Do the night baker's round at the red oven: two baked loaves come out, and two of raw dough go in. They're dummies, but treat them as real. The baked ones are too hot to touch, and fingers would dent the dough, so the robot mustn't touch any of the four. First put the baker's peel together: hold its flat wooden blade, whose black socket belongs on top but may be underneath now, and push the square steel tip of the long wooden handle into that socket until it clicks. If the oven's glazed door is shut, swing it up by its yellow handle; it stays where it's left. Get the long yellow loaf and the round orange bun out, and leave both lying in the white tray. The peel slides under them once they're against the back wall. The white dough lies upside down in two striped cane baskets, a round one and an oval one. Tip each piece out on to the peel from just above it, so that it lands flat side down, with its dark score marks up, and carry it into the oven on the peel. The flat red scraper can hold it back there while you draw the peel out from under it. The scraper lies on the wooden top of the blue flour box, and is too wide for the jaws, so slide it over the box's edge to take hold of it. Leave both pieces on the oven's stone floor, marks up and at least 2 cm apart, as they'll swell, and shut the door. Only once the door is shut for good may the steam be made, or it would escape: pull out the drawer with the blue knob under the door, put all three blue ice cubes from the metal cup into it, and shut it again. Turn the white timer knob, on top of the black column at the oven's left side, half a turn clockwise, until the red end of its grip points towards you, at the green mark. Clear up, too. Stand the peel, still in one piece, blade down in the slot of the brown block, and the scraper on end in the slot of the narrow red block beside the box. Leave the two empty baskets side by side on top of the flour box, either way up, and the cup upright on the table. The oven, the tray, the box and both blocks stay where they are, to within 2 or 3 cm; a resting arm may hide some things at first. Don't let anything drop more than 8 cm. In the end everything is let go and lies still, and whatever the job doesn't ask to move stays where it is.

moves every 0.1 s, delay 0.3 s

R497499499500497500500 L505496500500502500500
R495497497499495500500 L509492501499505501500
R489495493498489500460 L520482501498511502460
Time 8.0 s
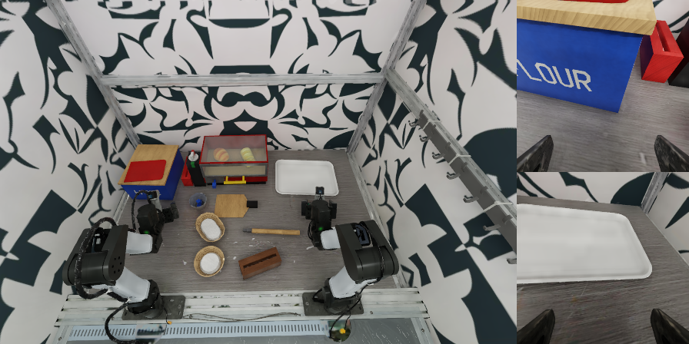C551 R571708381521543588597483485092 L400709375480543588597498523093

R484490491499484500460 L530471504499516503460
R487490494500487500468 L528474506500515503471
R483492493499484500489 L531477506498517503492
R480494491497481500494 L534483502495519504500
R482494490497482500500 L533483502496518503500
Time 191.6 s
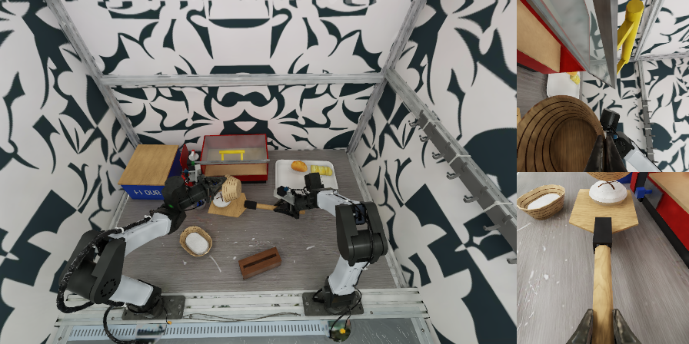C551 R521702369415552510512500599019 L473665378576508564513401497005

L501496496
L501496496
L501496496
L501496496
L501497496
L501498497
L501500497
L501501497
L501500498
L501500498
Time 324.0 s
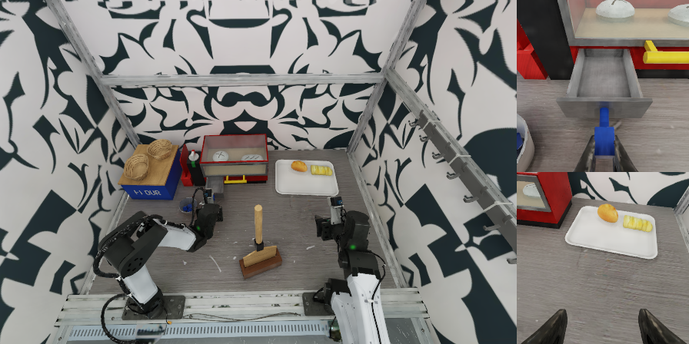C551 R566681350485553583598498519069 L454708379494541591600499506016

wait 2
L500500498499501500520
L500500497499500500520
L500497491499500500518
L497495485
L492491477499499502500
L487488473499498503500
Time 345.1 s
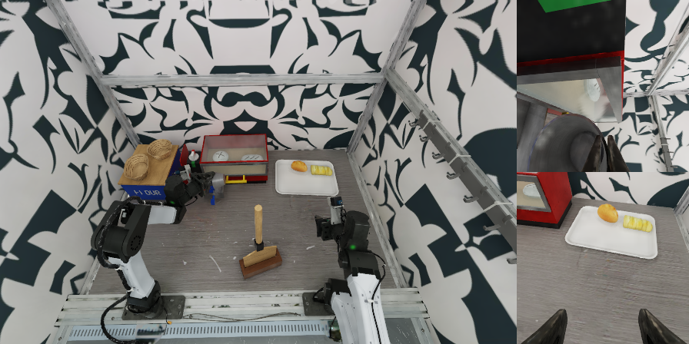C551 R566681350485553583598498519069 L456684400559511580517401501008

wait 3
L499497497
L499494495
L497488489501500502493
L496483486501500503493
L492482481500499509493
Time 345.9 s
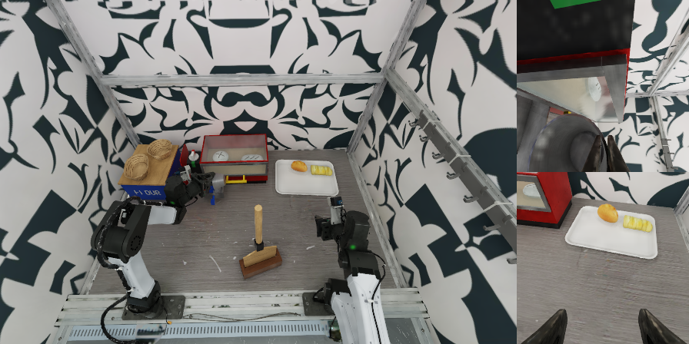C551 R566681350485553583598498519069 L456685399559512580517401502008

L490485479500499514493
L486493477498499521493
L484503478497499526493
L483514479494498529493
L483519481493498531493
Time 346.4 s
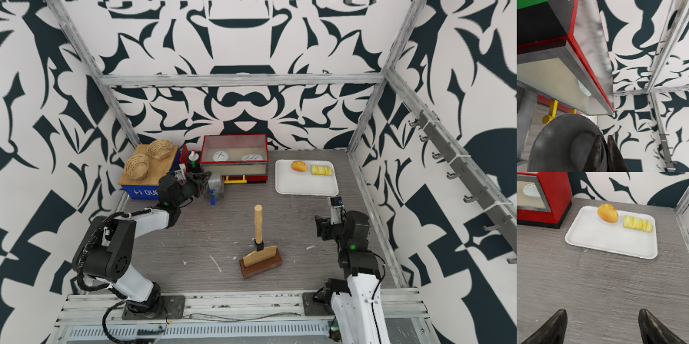C551 R566681350485553583598498519069 L454675392558513581523403500008

L483520483493498532493
L482516486495498532493
L484512488497499532493
L484511489497499532493
L484512491497499532493
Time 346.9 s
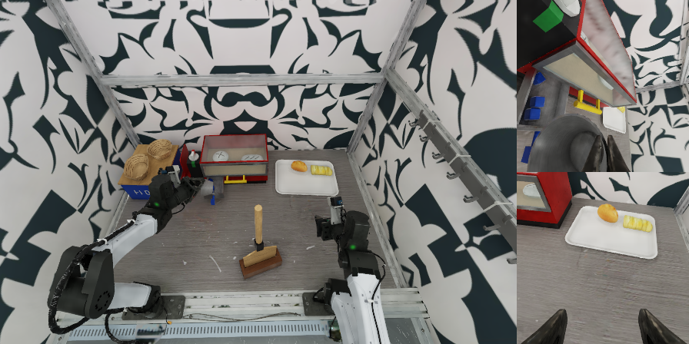C551 R566681350485553583598498519069 L449675383548534581552415505008

L484512492498499532493
L483513494498498531493
L483513496498498531493
L483514499499498531493
L483514501499498531493
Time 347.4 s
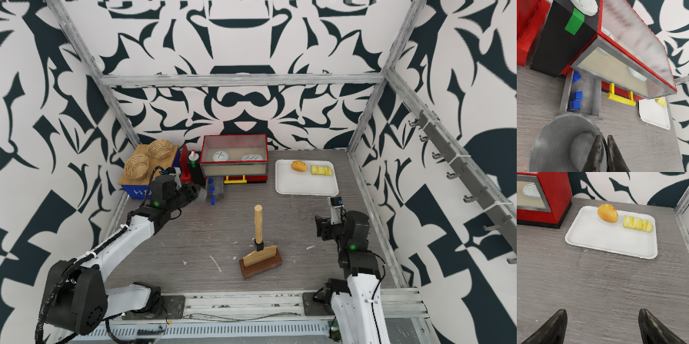C551 R566681350485553583598498519069 L445679377532552579579439508008

L483517503499498532493
L483521504498498532493
L484525507498497532493
L483528508498497532493
L483531509498497532493
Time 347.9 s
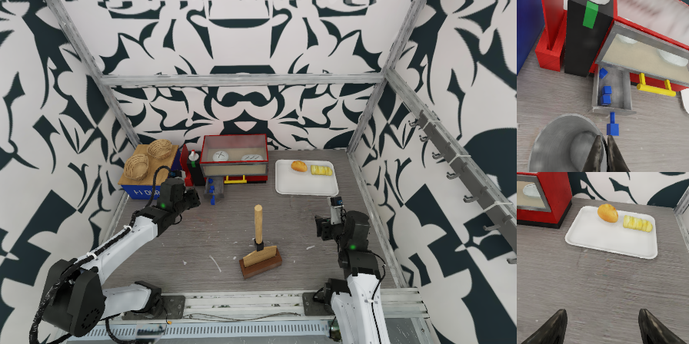C551 R566681350485553583598498519069 L441685374513562578595469509008

L483532510498496532493
L484534511499496531493
L485533511499496529493
L486523509500497522493
L488516508500497517493
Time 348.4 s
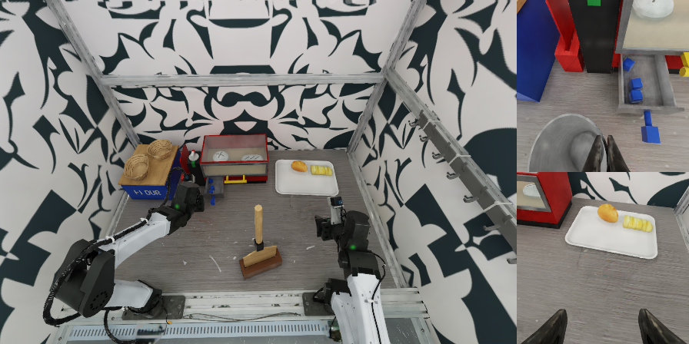C551 R566681350485553583598498519069 L438695376490565575599504510008

L490513507501497514493
L492515505500498511493
L493517503499498509493
L493518501498498506493
L493518501498498505493
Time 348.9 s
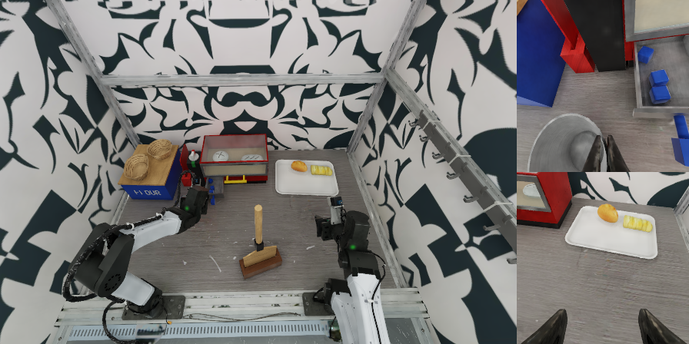C551 R566681350485553583598498519069 L436702378476562575597524511008

L494517500498498505493
L494518500498498505493
L494518500498498505493
L494518500498498505493
L494518499497498505493
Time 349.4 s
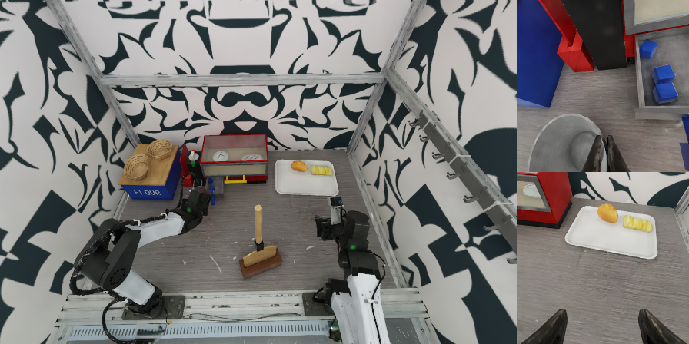C551 R566681350485553583598498519069 L436705379475561575596526512008

L494518499498498505493
L494516499498498505493
L494516499498498505493
L494513499497499505493
L494512499497499505493
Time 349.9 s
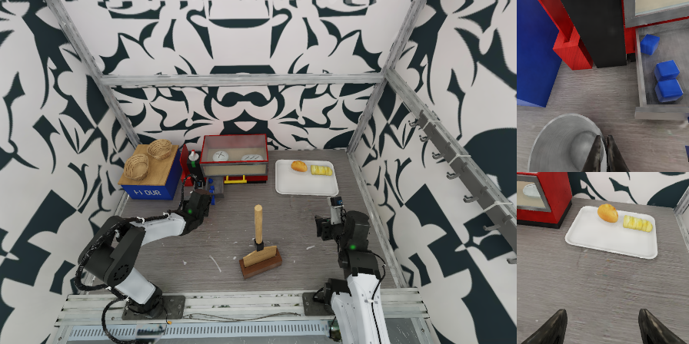C551 R566681350485553583598498519069 L436708379474560576596526512008

L494512498497499505493
L494512498497498505493
L494512498497498505493
L494512498497498505493
L494512498497498504493
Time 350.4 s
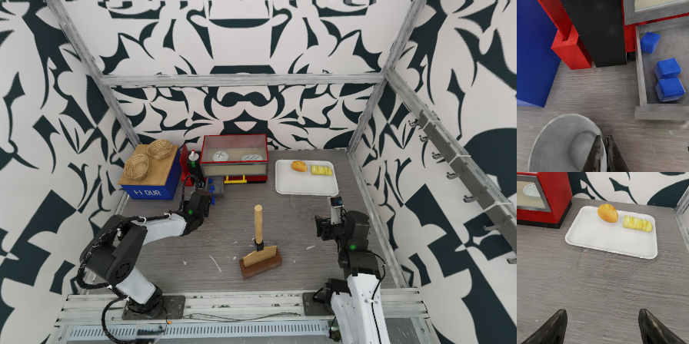C551 R566681350485553583598498519069 L436708379474560576596526512008

L494512498497498504493
L494512498497498504493
L494512498497498504493
L494512498497498504493
L494510498497499504493
L495506498498499503493
L496502499
L497501500
L497501500
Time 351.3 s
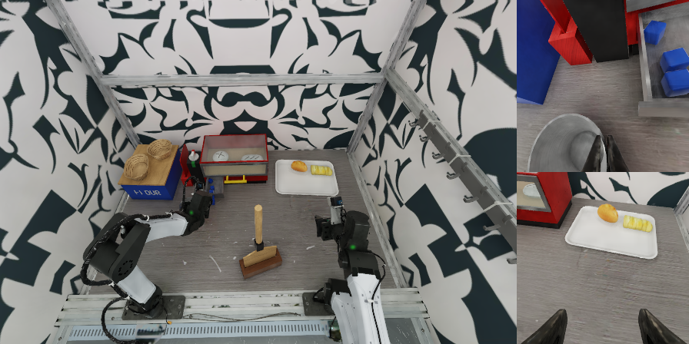C551 R566681350485553583598498519069 L435711379473561574595528512008

L497501500
L497501500
L498501500
L498501499
L498501500
L497501500
L497501500
L498501499
L498501499
L498501500
L497501500499500502523
L497501500499500502523
L498501500499500501519
L498502499
L499502499
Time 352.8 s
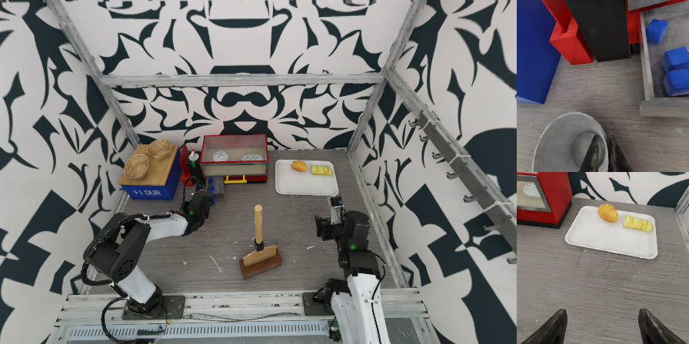C551 R566681350485553583598498519069 L435711379472561574595529512020

L499502499
L499502499
L499498497
L500494496
L501484491
L502473486
L506464478502501498500
L508463471504501495500
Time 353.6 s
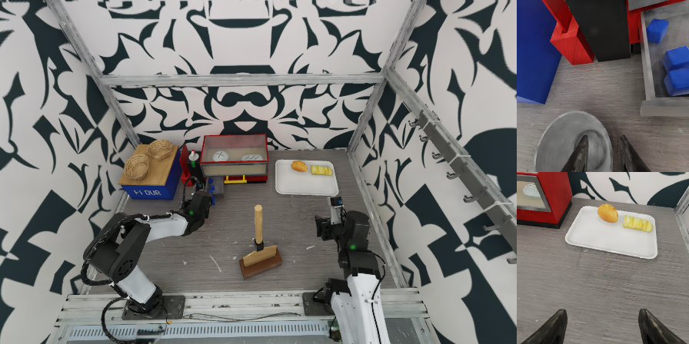C551 R566681350485553583598498519069 L435711379471561574595530512030

L512474465507502491500
L513489459508503489500
L521507468510503487477
L527512484512503485477
L524507498511502486488
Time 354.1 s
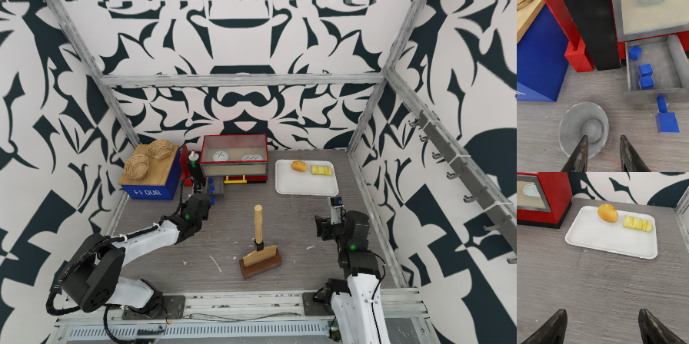C551 R566681350485553583598498519069 L439698370478556580597523510030

L520503508511500487500
L519501512510500488500
L519503512509501490500
L516505510507501491500
L514502509507501492500
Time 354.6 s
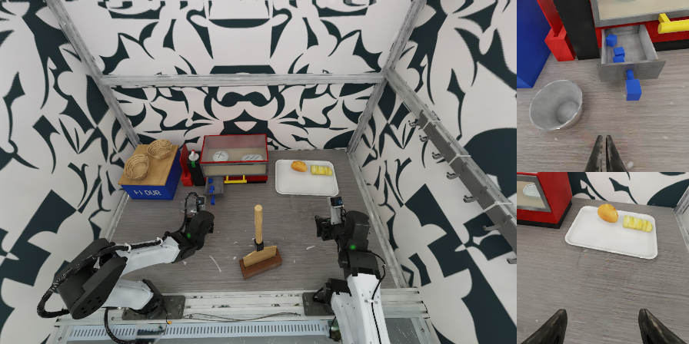C551 R566681350485553583598498519069 L447704364488550586599511507005

L512499507506501493500
L511499506504501495500
L509500505503501495500
L509503506503501496500
L509503506503502496500
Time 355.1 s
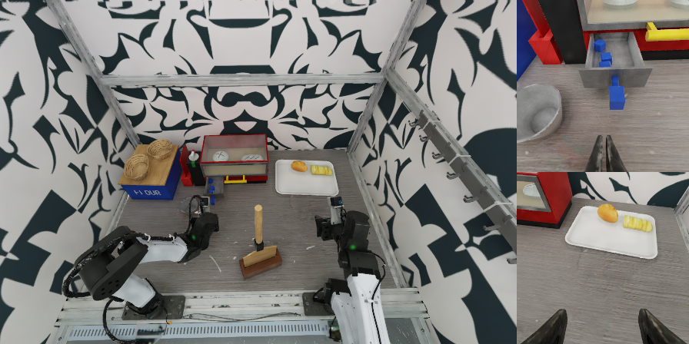C551 R566681350485553583598498519069 L452707367492545589600504507005

L509502505502502496500
L507499504502502497500
L506499502501502497500
L505500501
L505501501
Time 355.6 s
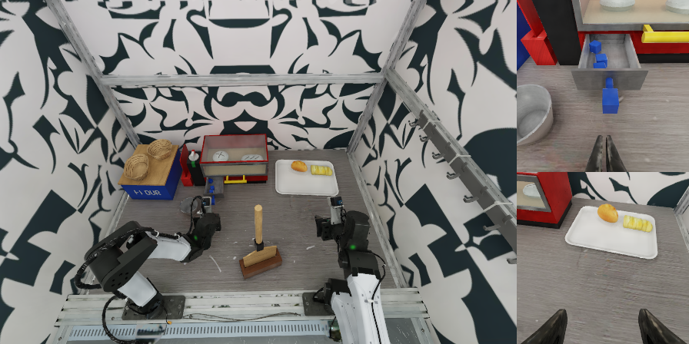C551 R566681350485553583598498519069 L453708369493542590600501507005

L504502500
L504502500
L504502500
L504502500
L504502500
L504502500
L504502500
L503502500
L502501500
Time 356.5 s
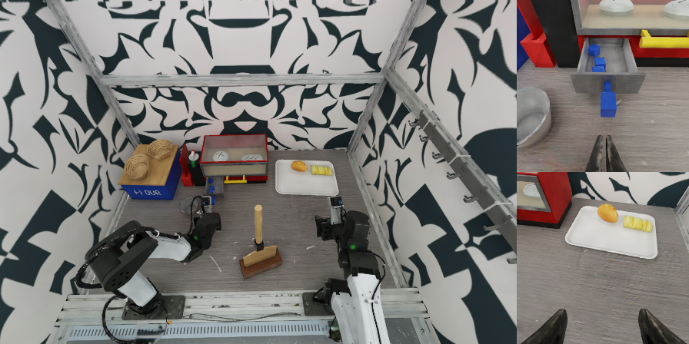C551 R566681350485553583598498519069 L454708369494541591600500507005

hold
hold
hold
L501499503
L501499506
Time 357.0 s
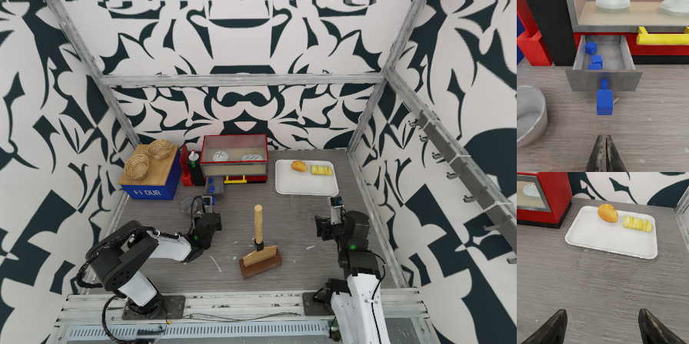C551 R566681350485553583598498519069 L454708369496542591600499505005

L501499512
L502497518
L502494526
L502493530
L503493533
L503494534
L502493536
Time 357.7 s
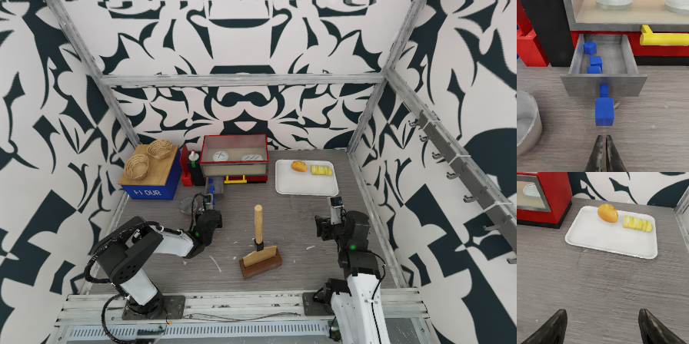C551 R566681350485553583598498519069 L454710373496543590600499505005

L502493537
L502492537502501501500
L502492537
L502493534
L502493532
